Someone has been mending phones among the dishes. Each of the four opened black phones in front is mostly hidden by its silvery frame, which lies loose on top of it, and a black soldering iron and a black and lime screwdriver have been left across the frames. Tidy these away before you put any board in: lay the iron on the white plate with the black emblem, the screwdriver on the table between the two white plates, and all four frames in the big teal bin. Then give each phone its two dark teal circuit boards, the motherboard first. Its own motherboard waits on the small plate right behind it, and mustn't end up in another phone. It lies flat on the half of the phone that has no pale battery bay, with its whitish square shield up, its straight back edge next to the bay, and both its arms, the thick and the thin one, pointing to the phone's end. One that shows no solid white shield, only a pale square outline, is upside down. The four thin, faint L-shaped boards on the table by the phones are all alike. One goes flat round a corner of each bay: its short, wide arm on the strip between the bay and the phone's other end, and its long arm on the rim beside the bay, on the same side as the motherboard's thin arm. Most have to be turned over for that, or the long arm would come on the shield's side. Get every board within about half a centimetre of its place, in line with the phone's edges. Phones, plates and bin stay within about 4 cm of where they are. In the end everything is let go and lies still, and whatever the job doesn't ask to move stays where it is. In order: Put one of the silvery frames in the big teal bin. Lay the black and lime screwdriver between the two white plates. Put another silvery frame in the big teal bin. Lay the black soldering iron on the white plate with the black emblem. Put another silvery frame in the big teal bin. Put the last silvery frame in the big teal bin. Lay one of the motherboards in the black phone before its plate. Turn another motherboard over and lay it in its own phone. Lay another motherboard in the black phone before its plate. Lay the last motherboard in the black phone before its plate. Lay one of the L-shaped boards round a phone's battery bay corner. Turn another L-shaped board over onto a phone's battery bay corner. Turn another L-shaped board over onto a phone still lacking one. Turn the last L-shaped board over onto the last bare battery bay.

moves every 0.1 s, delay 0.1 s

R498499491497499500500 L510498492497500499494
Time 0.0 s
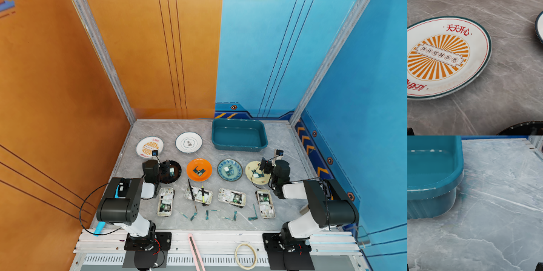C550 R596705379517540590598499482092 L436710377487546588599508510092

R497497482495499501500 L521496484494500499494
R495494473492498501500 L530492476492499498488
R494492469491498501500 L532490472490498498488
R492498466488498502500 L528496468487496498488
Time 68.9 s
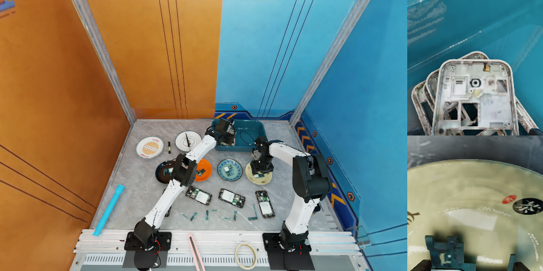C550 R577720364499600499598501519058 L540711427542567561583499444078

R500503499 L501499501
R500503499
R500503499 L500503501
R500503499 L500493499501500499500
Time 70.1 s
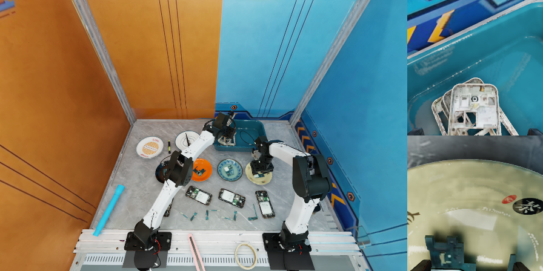C550 R577720364499600499598501519058 L538692425545560566583499444077

R500503499 L488467483505500496500
R500503499 L485466478505499496500
R500503499 L487474481504499497500
R500503499 L486478480501495496500
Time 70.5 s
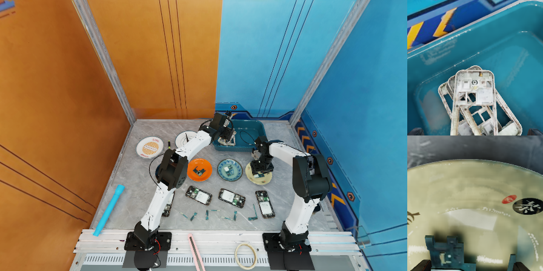C550 R577720364499600499598501519058 L533685417545560566583499444077

R500503499 L483485477498492496500
R500503498 L482495477496492497500
R500503499 L481499475492488497500
R500503499 L480502472489484497500
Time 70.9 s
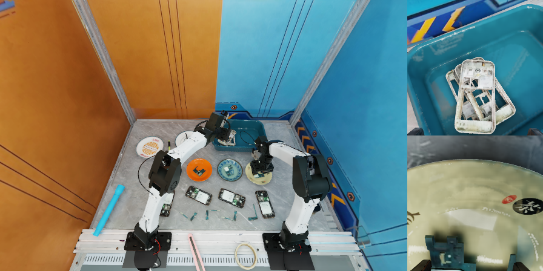C550 R577720364499600499598501519058 L528679410543560567586496449077

R500503499 L478511469484480498494
R500503499 L476518468481478499494
R500503499 L476523470480477499491
R500503499 L474528471478476500494
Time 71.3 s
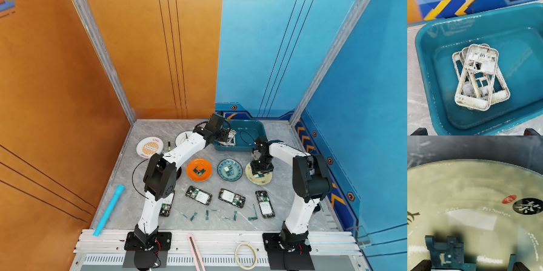C550 R577720364499600499598501519058 L523677403534566567593487465071

R500499499 L474529471478476500500
R500495499 L474526471478475500500
R500485498 L475520472479475499500
R500476499 L476518472480475499500
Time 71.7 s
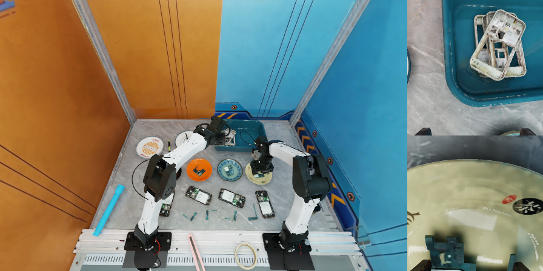C550 R577720364499600499598501519058 L517683395521578558598481489066

R500464493 L476522471479476500500
R499453488501501500500 L476526469478476501500
R499452475502502500500 L476527468477476502500
R499452466503503500500 L476530468477476502500
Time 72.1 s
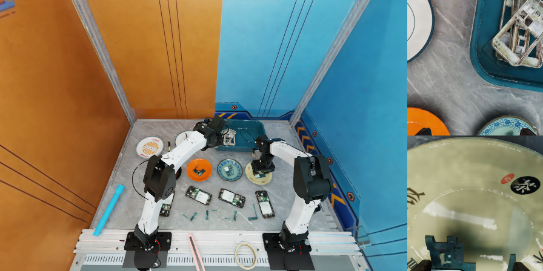C550 R578715362499600496598501519058 L512683389513586549596477515066

R500459458502504500500 L476535467475476502500
R499467451500504500500 L476539466474477502500
R498477464499503500500 L482536473478483503500
R498478465500504500500 L481535473478483503500
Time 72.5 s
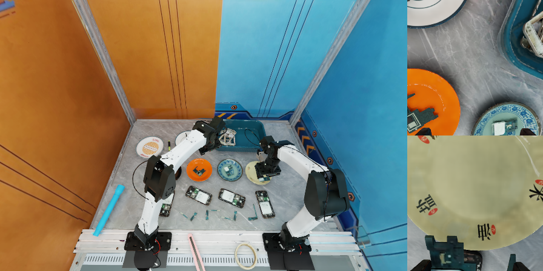C550 R578706351499600499599501517058 L508685382507593537590478537066

R498477464500504500500 L478535473477481503500
R498475458500504500500 L476535471475480503500
R499474460501504500500 L477535472476481503500
R499477465500504500500 L480533474477483503500
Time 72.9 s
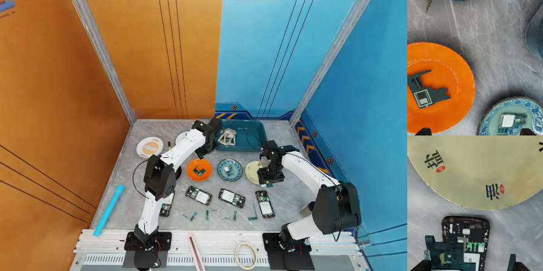C550 R578701341499600499599501515058 L504688377504597525582482554066

R500484475499504500500 L484529478481488504500
R500487479499503500500 L485529478482490504500
R500488480500503500500 L486528480484491504500
R499486479 L486527480484491505500
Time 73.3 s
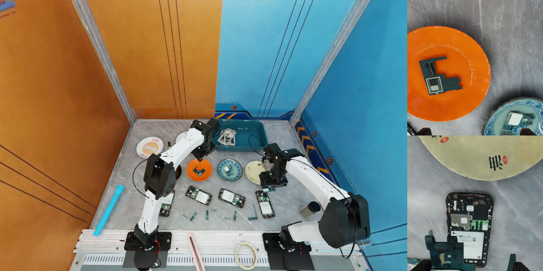C550 R578698335499600499599501513058 L502690374504599516575486564066

R499485482 L485527480484492505500
R499487483 L484528480484493506500
R500489484500503500500 L484528480484493506500
R500489484 L484529480484493506500
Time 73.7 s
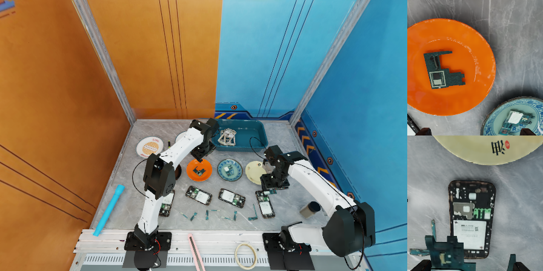C550 R578696331499600499599501512058 L501690373505599513571487569066

R500488485 L484529479483493506500
R500489487 L485529480484495506500
R500491489 L486527482486496506500
R500492491 L487527483486497507500
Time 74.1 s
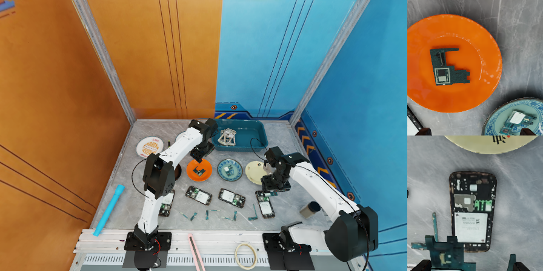C550 R578695329499600499599501511058 L500691372506599510568489572066

R499492492 L487526483487498507500
R499492493 L488526484487498507500
R499492494 L488525485488498507500
R500493495 L489523486489498506500
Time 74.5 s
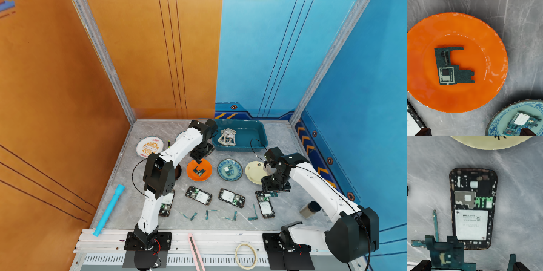C550 R578695328499600499599501511058 L500693370504600507568493573066

R500495497 L492515490492499504500
R500497499 L496505495497499502500
R499498501 L499499498
R499498502
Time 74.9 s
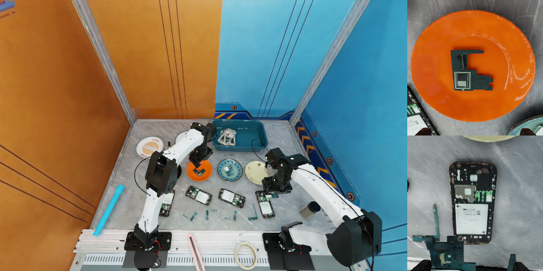C550 R578694326499600498600501510058 L497698368500600499566501575066

R499498503
R499498503
R499498503
R499499503
R500499502
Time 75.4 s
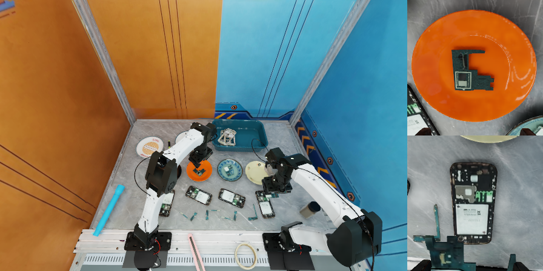C550 R578694326499600499600501510058 L497698368500600499566501575066

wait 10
R499509503 L501506500
R499517505 L502513499
R499531508 L503524498500499499500
R499543509 L506529500502499498500
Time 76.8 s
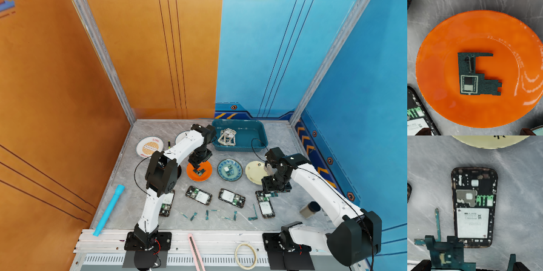C550 R577695327499600500600501510058 L496702366497600496566505575066

R499546510 L508529501503499497500
R499532510 L510517504504499496500
R499527509502498500500 L511513506505500496500
R499525506 L510512507505500496500
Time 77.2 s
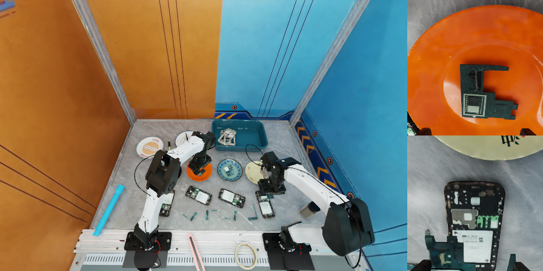C550 R577706330499600498599501510058 L496712365497600495565505576066

R501528502 L508515504503500497500
R501526500 L507513504502500497500
R501521500 L508511504502500497500
R501518500 L507511503
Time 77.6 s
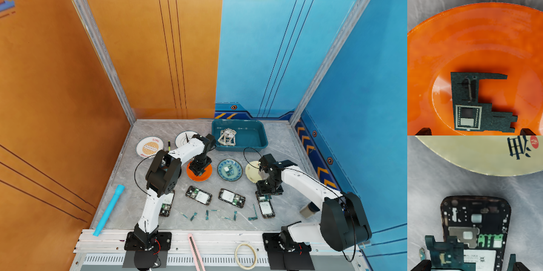C550 R576712331499600499599501511058 L496716365498600497565503576066

R502517499 L506512502
R502517497 L506512501
R503517497 L506513500
R503516496 L505514500
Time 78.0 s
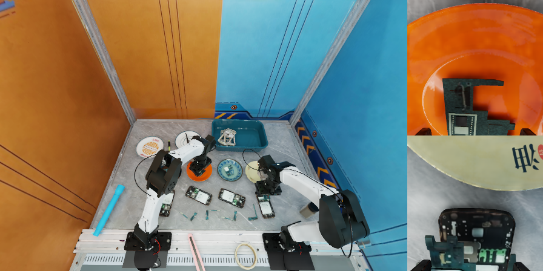C550 R576715332499600500599501511058 L497718366499600499564502577066

R503513496 L505512500
R503510495 L505510500
R503508494 L504509499
R503508493 L504509498
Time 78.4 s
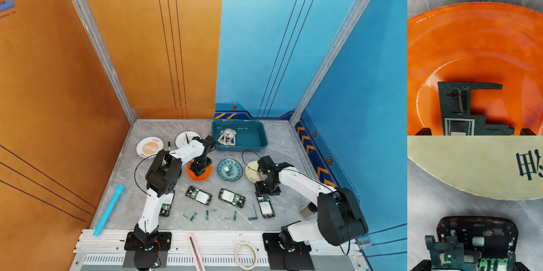C550 R576717333499600501599501511058 L497719366500600500564500577066

R504508493 L503509498
R504508493497500499500 L502508498
R503507494 L502508498
R502504496 L502507498
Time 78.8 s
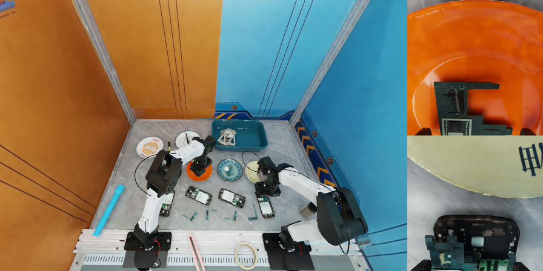C550 R576718332499600499599501511058 L498719366500600500565500576066

R501502499 L501507498
R501500500 L501507498
L501507498
L501507498
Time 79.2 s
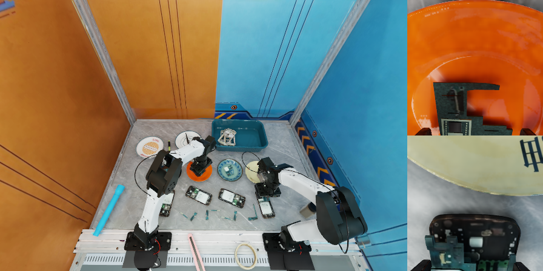C550 R577719331499600499599501511058 L498719366500600500565500576066

L501507498
L501507498
R501503500 L501507498
R501506500 L501506498
R501506500 L501506498
R501504500 L501506498
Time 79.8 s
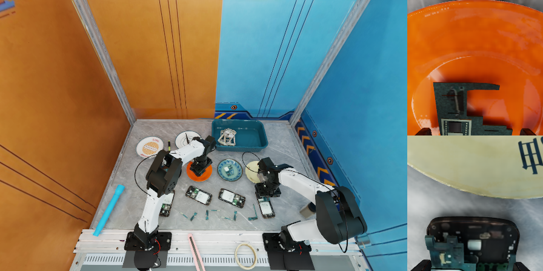C550 R577720331499600499599501511058 L498719366500600500565500576066

R500502501 L501506498
L501506498
L501506498
R500501500500500500514 L501506498499500501480
